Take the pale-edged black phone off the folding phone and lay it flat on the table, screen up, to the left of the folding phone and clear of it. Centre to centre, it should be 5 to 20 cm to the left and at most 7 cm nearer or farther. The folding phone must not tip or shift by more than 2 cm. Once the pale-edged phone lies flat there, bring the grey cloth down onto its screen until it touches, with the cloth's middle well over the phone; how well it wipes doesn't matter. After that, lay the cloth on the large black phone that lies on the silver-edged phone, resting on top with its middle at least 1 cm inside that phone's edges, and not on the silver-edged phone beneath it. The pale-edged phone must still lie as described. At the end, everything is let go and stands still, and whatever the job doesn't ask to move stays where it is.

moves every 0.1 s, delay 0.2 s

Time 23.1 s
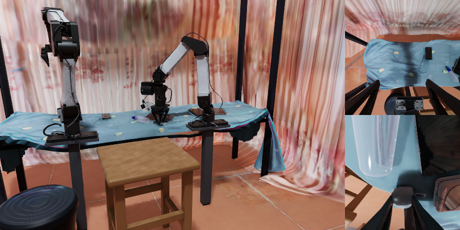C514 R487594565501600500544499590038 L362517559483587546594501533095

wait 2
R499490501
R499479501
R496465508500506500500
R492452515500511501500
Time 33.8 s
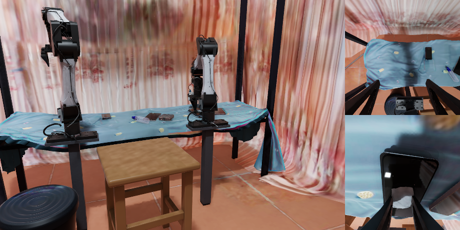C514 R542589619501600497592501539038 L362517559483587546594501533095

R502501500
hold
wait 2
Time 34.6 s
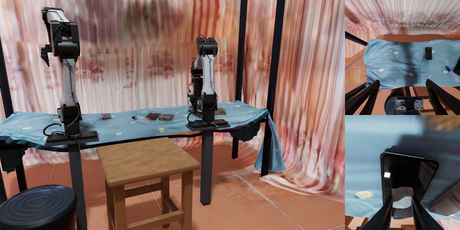C514 R543589619501600497591500541038 L362517559483587546594501533095

R500499500500501500513
hold
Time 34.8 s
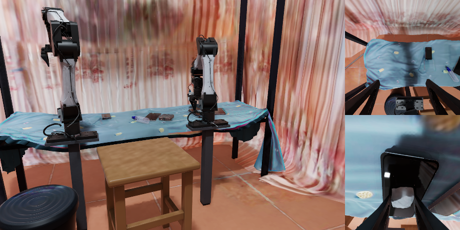C514 R543589619501600497591500541053 L362517559483587546594501533095

hold
hold
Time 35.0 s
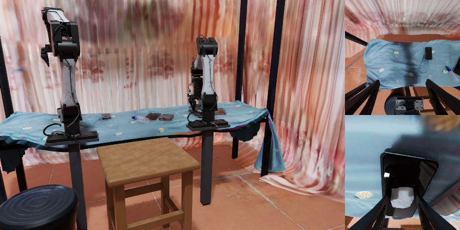C514 R543589619501600497591500541059 L362517559483587546594501533095

R500487499
R500475499
R500455500
R499437503
R499435502
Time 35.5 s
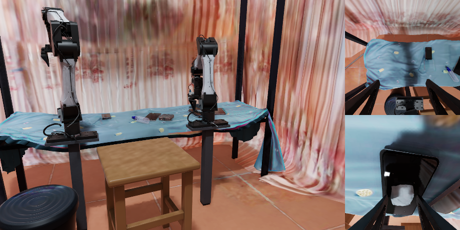C514 R543588618502600495591501541059 L362517559483587546594501533095

R499442496
R499465490
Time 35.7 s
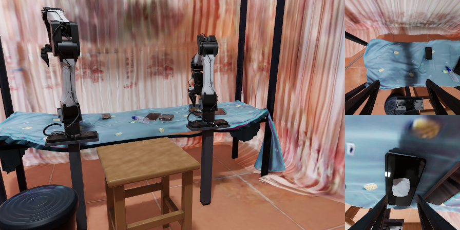C514 R543579621501600498591500541059 L362517559483587546594501533095

R499480489496500500500
R499488491
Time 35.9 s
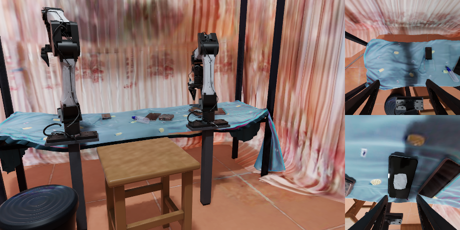C514 R543571622501600499591499541059 L362517559483587546594501533095

R499489496
R499489499
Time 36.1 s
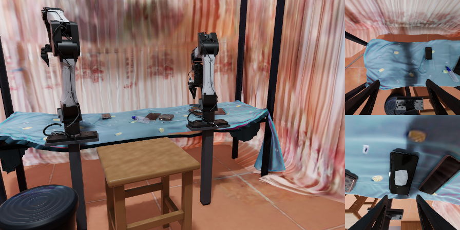C514 R543570620502600496591500541059 L362517559483587546594501533095

R498489501
R498491502
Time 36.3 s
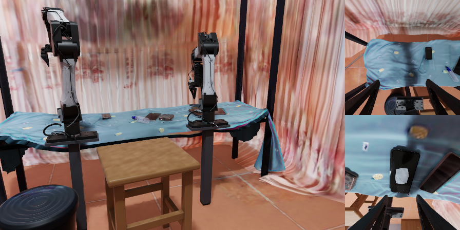C514 R543570619502600495591501541059 L362517559483587546594501533095

R499493501
R499496500
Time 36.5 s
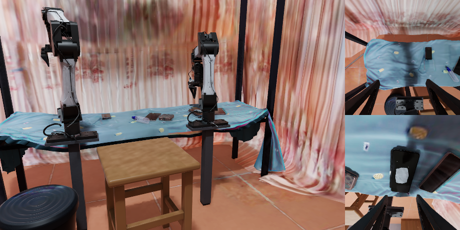C514 R543569619502600495591501541059 L362517559483587546594501533095

R499498500
hold
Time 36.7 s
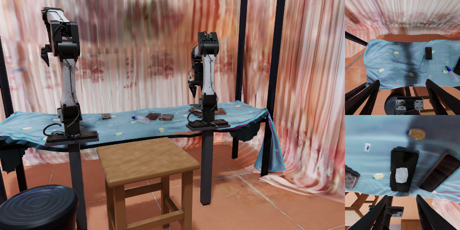C514 R543568619502600496591500540059 L362517559483587546594501533095

hold
hold
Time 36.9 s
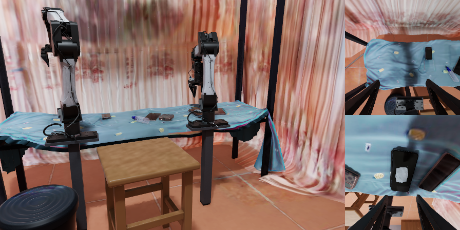C514 R543567619502600496592500540059 L362517559483587546594501533095

hold
hold
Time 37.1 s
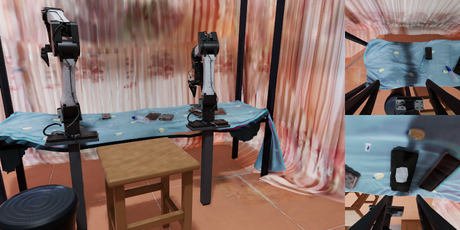C514 R543567619502600496592500540059 L362517559483587546594501533095

hold
hold
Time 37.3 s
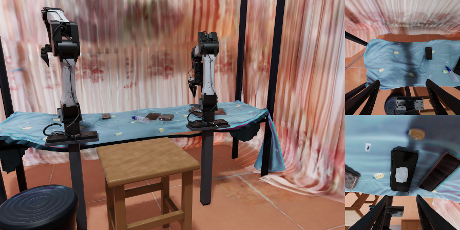C514 R543567619502600496592500540059 L362517559483587546594501533095

hold
hold
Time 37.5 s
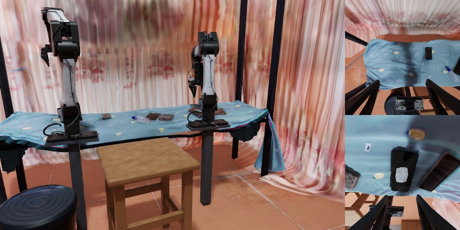C514 R543567619502600496592500540059 L362517559483587546594501533095

hold
hold
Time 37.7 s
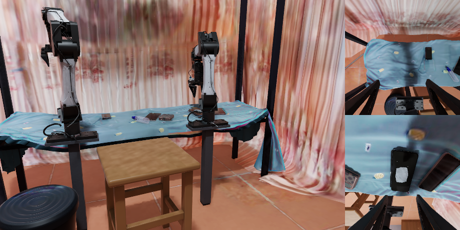C514 R543567619502600496592500540059 L362517559483587546594501533095

hold
hold
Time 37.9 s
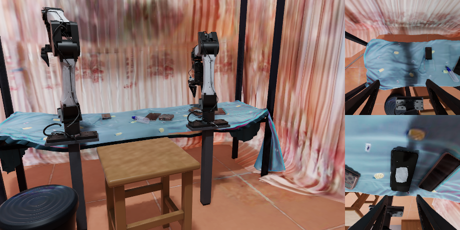C514 R543567619502600496592500540059 L362517559483587546594501533095

done
